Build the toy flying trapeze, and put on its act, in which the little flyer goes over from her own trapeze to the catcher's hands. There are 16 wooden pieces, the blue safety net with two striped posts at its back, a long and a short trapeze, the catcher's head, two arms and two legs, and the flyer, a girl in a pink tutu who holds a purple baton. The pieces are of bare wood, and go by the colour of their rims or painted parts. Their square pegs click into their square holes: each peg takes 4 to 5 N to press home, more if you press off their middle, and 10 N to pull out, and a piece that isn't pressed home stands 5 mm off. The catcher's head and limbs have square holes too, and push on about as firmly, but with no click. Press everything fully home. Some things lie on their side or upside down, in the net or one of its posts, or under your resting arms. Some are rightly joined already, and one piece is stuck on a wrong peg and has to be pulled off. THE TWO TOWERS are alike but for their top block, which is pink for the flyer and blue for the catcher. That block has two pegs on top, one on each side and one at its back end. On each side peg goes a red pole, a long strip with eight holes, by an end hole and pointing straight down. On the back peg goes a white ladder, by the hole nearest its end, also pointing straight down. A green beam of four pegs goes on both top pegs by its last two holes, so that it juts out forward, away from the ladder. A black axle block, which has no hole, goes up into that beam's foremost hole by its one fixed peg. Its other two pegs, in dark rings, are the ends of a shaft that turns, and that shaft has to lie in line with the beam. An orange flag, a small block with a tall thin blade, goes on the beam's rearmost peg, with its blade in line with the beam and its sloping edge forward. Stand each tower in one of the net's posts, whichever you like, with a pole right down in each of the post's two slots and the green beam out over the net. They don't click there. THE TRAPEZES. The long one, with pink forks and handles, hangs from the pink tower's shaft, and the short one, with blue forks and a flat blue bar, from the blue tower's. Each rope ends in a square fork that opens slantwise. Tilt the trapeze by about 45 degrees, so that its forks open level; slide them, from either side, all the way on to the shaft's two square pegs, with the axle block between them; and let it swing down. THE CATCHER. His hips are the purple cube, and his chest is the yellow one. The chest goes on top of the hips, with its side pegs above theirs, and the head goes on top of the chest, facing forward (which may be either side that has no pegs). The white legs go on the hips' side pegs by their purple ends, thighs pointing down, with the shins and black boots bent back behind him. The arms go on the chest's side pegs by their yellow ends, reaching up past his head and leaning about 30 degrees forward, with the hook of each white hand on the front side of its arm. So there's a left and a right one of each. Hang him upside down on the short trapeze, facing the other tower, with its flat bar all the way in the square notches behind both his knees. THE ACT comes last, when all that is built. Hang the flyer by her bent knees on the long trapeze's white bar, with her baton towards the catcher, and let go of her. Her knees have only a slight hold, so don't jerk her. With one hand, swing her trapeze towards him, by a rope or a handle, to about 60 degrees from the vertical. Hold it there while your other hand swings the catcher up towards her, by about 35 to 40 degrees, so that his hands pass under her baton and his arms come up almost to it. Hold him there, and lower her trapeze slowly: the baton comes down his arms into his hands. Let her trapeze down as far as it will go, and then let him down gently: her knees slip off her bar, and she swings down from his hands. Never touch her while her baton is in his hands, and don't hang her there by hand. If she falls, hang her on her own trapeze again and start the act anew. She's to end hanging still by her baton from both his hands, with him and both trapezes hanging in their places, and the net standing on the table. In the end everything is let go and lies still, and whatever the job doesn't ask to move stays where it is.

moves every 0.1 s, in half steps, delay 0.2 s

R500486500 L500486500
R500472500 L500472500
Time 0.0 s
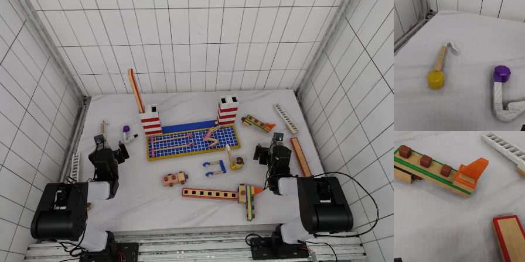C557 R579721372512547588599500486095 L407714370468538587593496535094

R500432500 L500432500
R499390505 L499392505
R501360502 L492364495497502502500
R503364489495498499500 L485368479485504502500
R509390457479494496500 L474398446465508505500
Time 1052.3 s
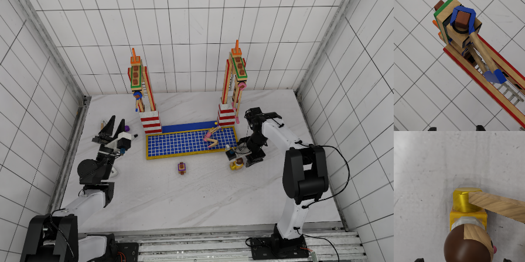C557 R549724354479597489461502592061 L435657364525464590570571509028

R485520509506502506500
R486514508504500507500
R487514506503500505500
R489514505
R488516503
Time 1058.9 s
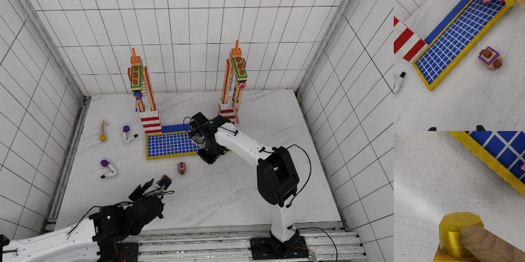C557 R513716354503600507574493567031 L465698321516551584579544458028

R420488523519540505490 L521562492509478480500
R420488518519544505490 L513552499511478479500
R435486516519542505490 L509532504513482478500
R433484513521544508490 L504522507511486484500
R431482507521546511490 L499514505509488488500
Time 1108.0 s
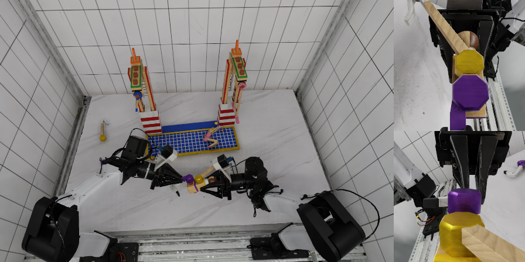C557 R503695318401510493498544590031 L487692322593533484501454411011

hold
hold
R500492504504502502490 L499506498
R499484510507502503490 L498510497499500503490
R498484513507504503490 L499512494497500502490
R499482514507504503490 L496514490493500504490
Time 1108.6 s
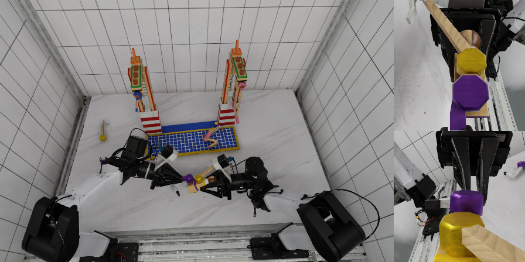C557 R503695318401510493498544590031 L487692323593533485501455411011

R499484514508506505490 L496516490493500504490
R499484514507506503490 L495516489491500505490
R499484514507506503490 L495516489491500505490
R499484514508506502490 L495516489490500504490
R500484516508506502490 L494516487490500504490
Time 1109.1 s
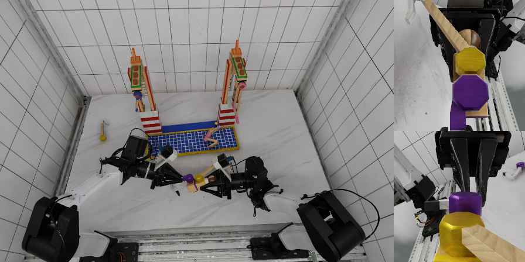C557 R503695318401509493498544590031 L487692323593533485501455410010

R500484516508506502490 L496516486490500504490
R500484516509508504490 L496516486489500505490
R500486516509508504490 L495516484489500505490
R500486516509508504490 L495516484489500505490
R500486516509508504490 L495516484489500505490
R498482513509506504490 L496518486490500506490
R498480508510502505490 L495520489490498506490
R497478507513502506490 L496520490493498507490
R496476505513500506490 L495522491491498508490
R496474505513500506490 L495522491491498508490
R496476505513500506490 L496522490491498508490
R498480504510500505490 L496518493494498506490
R498486501508500505490 L497512495495498503490
R497490499507498503490 L497510495
R500494496503498501490 L498506497497498502490
R500500493500496500490 L499500498497498499490
R499500494
R500500496
R500500496
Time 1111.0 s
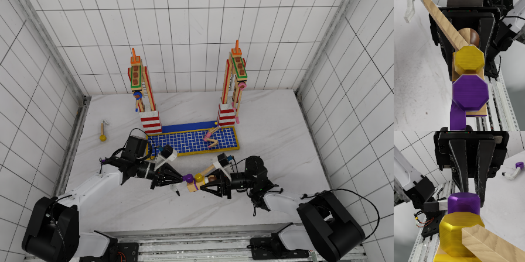C557 R503695319401510494499544590031 L487693323593533485501456410011

R500498496
R499498494
R500498496
R500498496
R500498496
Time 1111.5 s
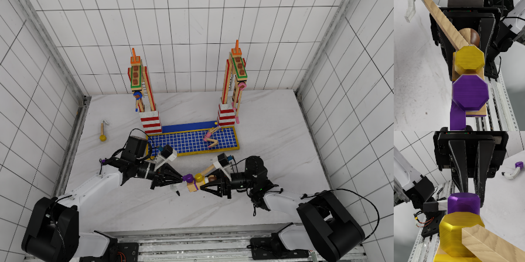C557 R503695319401510494499545590031 L487693323593532486502455411011

R500498496
R500498496
R500498496
R500498496
R500498496
R500498496
R500500496
R500500496
R501500497
R501498497
R500496500
R498494501
R498494501
R498494501500500500490
R495472515510504505490 L497518495497500507490
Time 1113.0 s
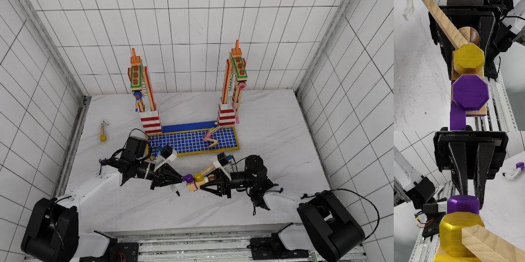C557 R503694319401510493498545589031 L487693323593532485502454411011

R492448526522508510490 L495534489491500512490
R493428535533512515490 L493550481484498519490
R493414539540514520490 L490566476478498525490
R495418534540514520490 L490564476478498525490
R495418534540514520490 L491564477480498524490
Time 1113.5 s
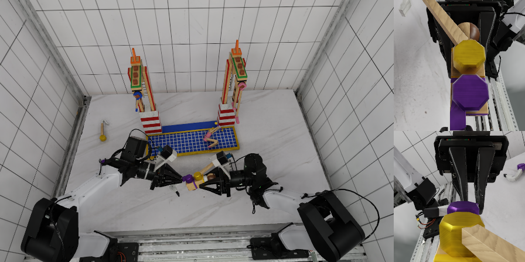C557 R502693320401510492497545589031 L487693323593533485502455411011

R495418534540514520490 L490562476479498522490
R494418532540514520490 L490562476477498524490
R495418534540514520490 L492562475477498524490
R495434526533510515490 L493548481483498518490
R496448521526508512490 L494538487486498516490
R496458516521508511490 L496530490490498511490
R497466514517506508490 L497524495492498510490
R497468514516506507490 L497524495492498510490
R497474511513506506490 L497520495493498507490
R498478508510504505490 L498514497494500506490
R499484505507504503490 L499510498496500505490
R500490504504504502490 L500506500497500502490
R501494502503502501490 L500502500498500501490
R502498499500502500490 L501498502500500500490
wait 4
L501498502500500500523
L499498503500500500523
L499498503500500500518
R502504499 L500498504
R500506500 L502498503
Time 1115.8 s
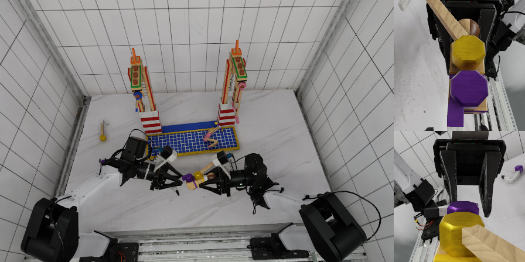C557 R502692320401509494499544590031 L487693322593533485502454411032

R500506500 L502498503
R499506498 L487494506
R499506498 L473488509
R500506500 L446480512
R502506499 L427472514
R501506497 L445480506
R501506497 L460486492500506496500
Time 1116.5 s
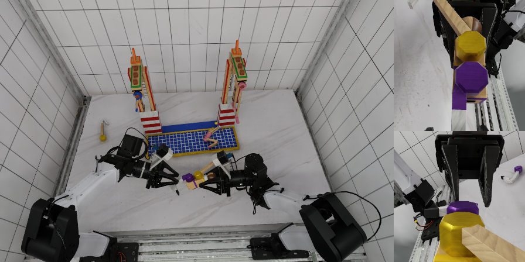C557 R502692320401509494499544590031 L479690326593535488505456410032

R501506497 L471490487500508496500
R501506497 L462482518513504494500
R501506497 L450480549525500494500
R501506497 L463484539522500494500
R507500496496500498490 L457492533514498503500
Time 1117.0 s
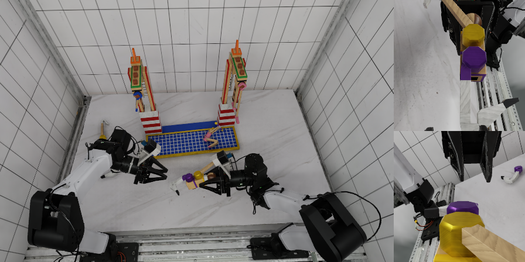C557 R502692320401509494499544590031 L471688329593535489504461408032

R513496494496502498490 L448496534506494510500
R518492491493504497490 L431500549505490516500
R522490501485514491490 L429510541489486523500
R524494509473524486490 L436520525473486528500
R521498520462532481490 L446524512460484531500
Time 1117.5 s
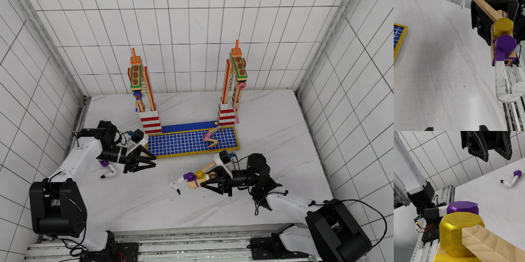C557 R505687320400509498503543590031 L460687340591542499514468406032

R518500529457538479490 L450526507454482533500
R516506535453540477490 L453526503451478530500
R517512532452542475490 L454526502449474531500
R519516528452542475490 L457526503448470530500
R519518524452540475490 L458526504448468530500
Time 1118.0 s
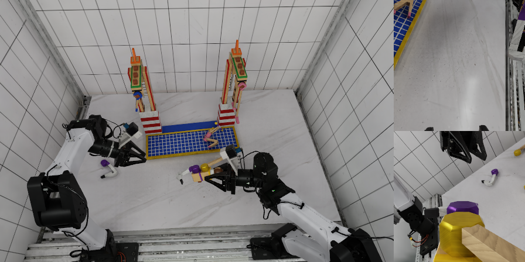C557 R508683324403518517525556579031 L452689342583556498529455415032

R524518520453540477490 L456526505449466531500
R525520518455542476490 L456526505451464530500
R529520513458542477490 L455524507452464529500
R532518511458542477490 L456524508452462529500
R537516510459542476490 L455524511455460530500
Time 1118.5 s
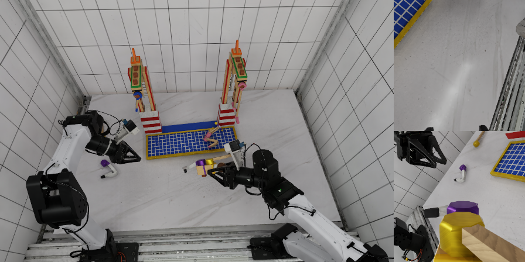C557 R512684327413536533549568554031 L446692344572569497552444436032

R539516507459542476490 L456522508456458532500
R540516501462542476490 L454522509458456531500
R544518499462542476490 L451522511460454531500
R545518496463544474490 L450522514462454530500
R545516496463544474490 L448522515462452530500
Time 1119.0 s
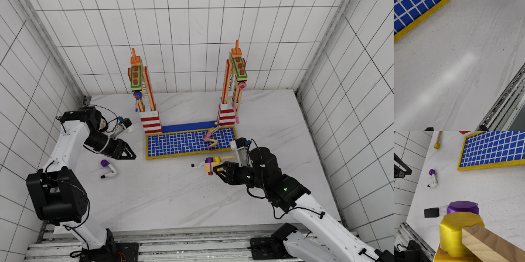C557 R519684329431557544570568521031 L438695347558581497575444465032

R542516496463544474490 L448522515465452531500
R545522496462544472490 L446522514467450530500
R542522496463544471490 L446522514469450530500
R537520496463544471490 L443522518472448531500
R525518494463544471490 L441524519472448531505
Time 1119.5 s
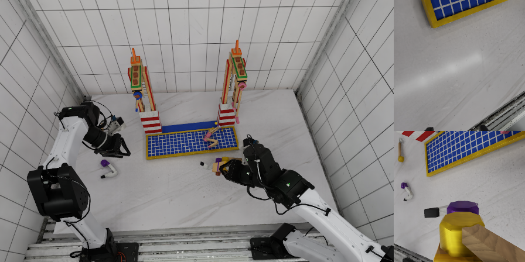C557 R524684329449572546579561493031 L432697350547588497588453493032

R516518495463544471490 L441524522475446532505
R501520497464538475490 L437526524477446531500
R492522498466534479490 L436526522479446531500
R491522496472526484490 L433528525482446532500
R493522493477520489490 L431530526482444532500
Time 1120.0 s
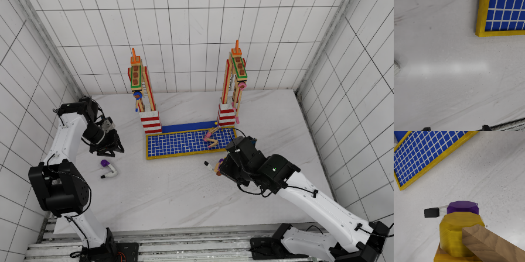C557 R522685330469587539581545462031 L423700354531595497592471527036

R504516491485512491490 L430534527485444533500
R507512493490508492490 L428538528485444533500
R507510493493504493490 L426550524485446533500
R507510493495502491490 L428554520485448533500
R506510494495500491490 L441546515488460526500
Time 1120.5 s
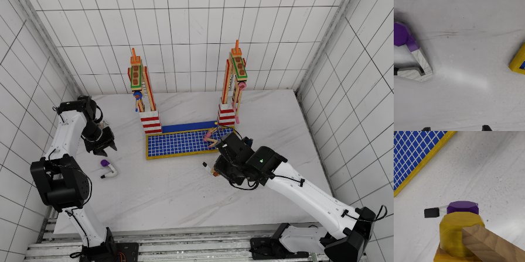C557 R521686330472589535578542454031 L413705357516599495582489556036

R506510494495500491490 L454546505489470521500
R506510494495500491490 L463546497489478516500
R506510494495500491490 L469550491489482513500
R506510494496500490490 L472550489488484512500
R506510494496500490490 L473544491487486510500
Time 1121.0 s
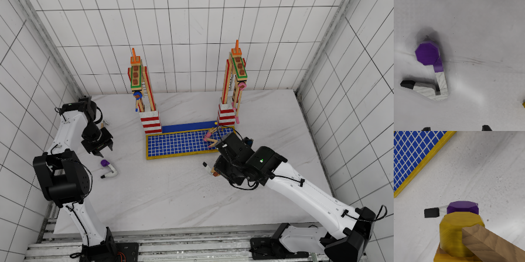C557 R521686330472589535578542454031 L408711359509599494574498567036

R507508496496500490490 L474538492489488509500
R508506498496500493490 L478536490489492509500
R506506499496500493490 L480536486490494506500
R506506499499500494490 L482536485490494506500
R506506499499500494490 L483534487490494506500
